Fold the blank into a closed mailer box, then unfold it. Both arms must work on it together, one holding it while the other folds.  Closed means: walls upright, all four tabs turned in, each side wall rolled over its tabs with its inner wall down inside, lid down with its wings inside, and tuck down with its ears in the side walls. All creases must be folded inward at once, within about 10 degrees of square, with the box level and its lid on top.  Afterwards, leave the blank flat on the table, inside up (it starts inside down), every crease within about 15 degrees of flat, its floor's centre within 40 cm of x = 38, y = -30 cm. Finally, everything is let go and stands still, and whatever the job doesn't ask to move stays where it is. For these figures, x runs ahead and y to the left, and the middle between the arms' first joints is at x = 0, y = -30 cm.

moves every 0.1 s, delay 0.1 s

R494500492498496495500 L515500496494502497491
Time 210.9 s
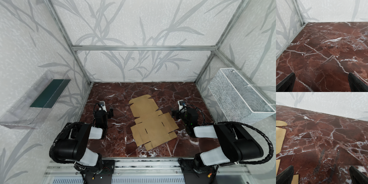C550 R579680360489541591598489517091 L431679357475536590597512523091

R488501483495491490500 L529501491488504494491
R487500482495490489500 L530498492489504493495
R486501479494489487494 L531498492487503492491
R485507475491488485494 L532506488482502492491
R487510476491489486500 L528508487482501493495
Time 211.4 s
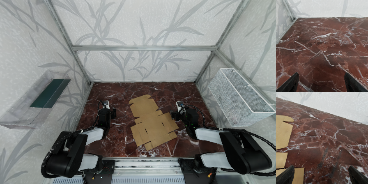C550 R575678355485545588595480526087 L442678355484547587599507514077

R487509475490488485500 L530505486482501492491
R488511473489488483500 L531506484481501492491
R489510476490490485500 L527504486483501493495
R489506476491489484493 L531502485483502492491
R489505477491489483493 L533502484482502491491
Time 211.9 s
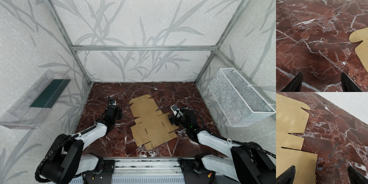C550 R569680346480556581585469543084 L456680351493565576600501507064

R490502481493491485500 L531501486484502492495
R490500481494490485500 L534502485483503491491
R490501479493490484500 L535506482480503491491
R492499482494491486500 L531506484482503493500
R491498481494490485494 L534504484482503492491
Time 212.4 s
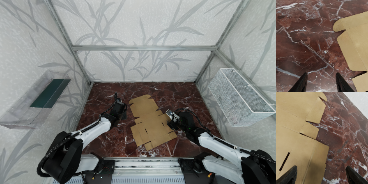C550 R564682339479565573572460556079 L467679347503577564600493503050

R491499479493490483494 L536504482481503491492
R492499481494491485500 L532503484483503492500
R492498480494490485500 L534502484482504492491
R493498478493490483500 L536502483481504492491
R493497481494491486500 L533501485483503493495
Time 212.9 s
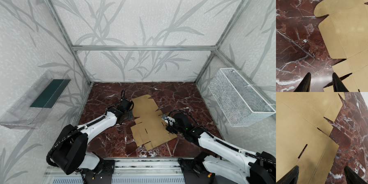C550 R557682330481575563554454571074 L482680343516588546599483499036

R493497480494491485493 L535501483482504492491
R494500478493491483493 L537501481480504491491
R494500480494491485500 L532501483483503493495
R495500480494491484500 L536501482482504492491
R496501478493490482500 L537500479480505492491
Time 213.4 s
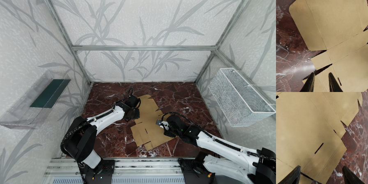C550 R551681322484582555535452581068 L496680339527592527596473497023

R495500481494491484500 L533499483483504493495
R495499480494491484494 L535499482482504492492
R496499478493491482494 L537499479480505492492
R496499481494492484500 L533499482482504493500
R496499480494491484500 L536499481481505493491
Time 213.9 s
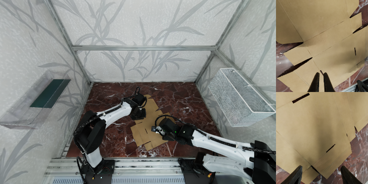C550 R546681315491588547513455588062 L510680335537593508593463497008

R498500477494491483500 L537499478479505492491
R498499480494492485500 L533498482481504493500
R496499478494491483493 L520513484486502496500
R496498476493490481493 L507527487490501498500
R492498471492487478493 L501524490493500500500
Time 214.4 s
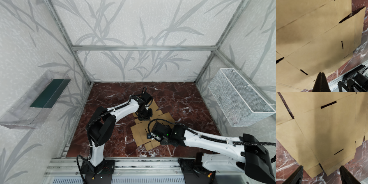C550 R541682308498592540496460591059 L522681332545589491589455498000

R493498470491487477500 L500519492495500500500
R497498471492488477495 L502508495497500500500
R501498474492489478500 L502503497
R504497477493491481500 L501503496
R509502485495494486500 L501503495497500500500
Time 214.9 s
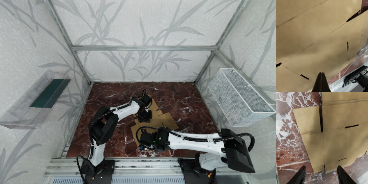C550 R532682298511594533470471591050 L522686330545589488589455499000

R512506490496497489500 L501503495497500500500
R513508494497499492500 L501503495497500500500
R512510495498499492500 L500503495497500500500
R511511496498499493500 L500503494497500500500
R510512497498499494500 L500503495497500501500
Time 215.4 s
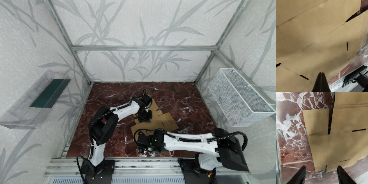C550 R532684295517594531465476591050 L522686330545588488589454499000

R509512497498499495500 L500504495497499501500
R509509497498499495500 L500504495497500501500
R509506497498499495500 L500503495497500501500
R509504497498499495500 L500503495
R510504497498499495500 L499503495
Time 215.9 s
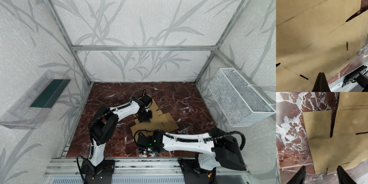C550 R532686295517594531464476590050 L522686330545588488589454500000

R511503497498499494500 L499504495
R511503497498499494500 L499503495
R510503496498499494500 L499503495
R511503496498500494500 L499503495
R510503497498500494500 L500503495
R510502497498500495500 L499504495
R510502497498499495500 L499503496
R510502497498499495500 L499504496
R510502496498499495500 L499504496
R511502496498500495500 L499504496
R511502496498500494500 L499503496
R511502497498500494500 L499503496
R511502497498500495500 L499503496
R511502497498500495500 L499502497
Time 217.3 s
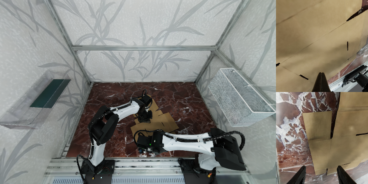C550 R532687295517594531464477590050 L522686330545588487589454500000

R510502496498500495500 L499502497
R510502496498499495500 L499502497
R510501496498499495500 L499502497
R511502497498500494500 L499502497
R511502497498500494500 L499502497
R511501497498500494500 L500501498
R511502497498500494500
R511502497498500495500
R511502497498500495500
R510502496498499494500
R510501496498499494500
R510501496498499495500
R511501497498500495500
R511501497498500494500
R511502497498500494500
R511510497498500494500 L499509497
R512517497498500494500 L499517494
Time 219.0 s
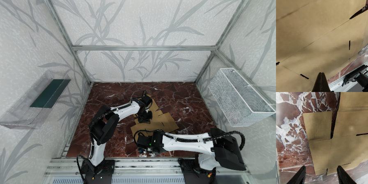C550 R532687295517594531464477590050 L522687329544588486589455501000

R512520497498500495500 L498522492
R511518497498500495500 L499519495
R508514497498500496500 L502514501
R507512497498500496500 L503511504502499498500
R508512497498500496500 L502512504
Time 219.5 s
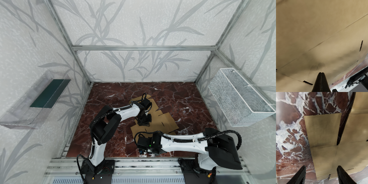C550 R532692295518594530464477591050 L521693326543589484590456501000

R509512496497500496500 L499512502
R509512496497500495500 L497512501501500501500
R509510496497500495500 L497509501
R510507497498500495500 L495509500
R511505497498500495500 L494511500501500503500
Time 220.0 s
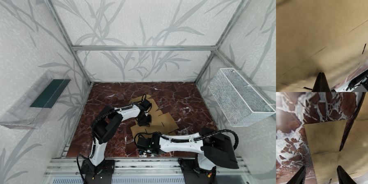C550 R532696294517594530464478591050 L521696326544588485590456501000

R511503497498500495500 L493512500500500503500
R511503497498500495500 L493511500500500503500
R511503497498500495500 L493510500500500503500
R511503497498500495500 L493509500500500503500
R512503497498500495500 L493509500501500503500
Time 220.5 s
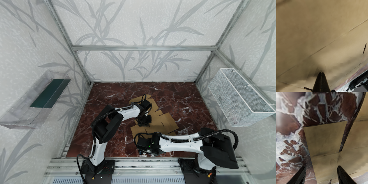C550 R532696294517594530464478591050 L521697326544588485590456501000

R512502497498500494500 L493509500500500503500
R512502497498500494500 L493509500500500503500
R511502497498500494500 L493509500500500503500
R512502497498500494500 L493509500501500503500
R511502497498500494500 L493509500501500503500
R511502497498500494500 L493509499500500503500
R512502497498500494500 L493509499500500503500
R511502497498500495500 L493509499500500503500
R511502497498500495500 L494509499500500503500
R511502497498500495500 L493509499500500503500
R511502497498500494500 L494508499
R512501497498500494500 L494508499
R511501497498500495500 L494508498
R511501497498500495500 L495508498
R511501497498500495500 L495508498
R511501497498500495500 L494508498
R511501497498500495500 L494508498
R511501497498500495500 L494508498
R508501498499500496500 L495508498
R505501499 L494508498
